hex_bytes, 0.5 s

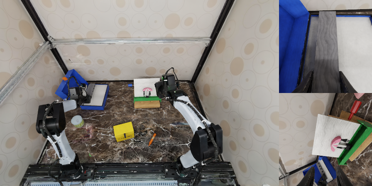R 118 631 572, -26 59 77, 25 81 -54, 38. L -417 821 636, 3 67 74, 100 0 -4, 44. Camera 897, 0 77 64, 100 0 0

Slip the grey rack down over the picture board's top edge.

80080080080080080098C7F87F480481A7F97F7AE4
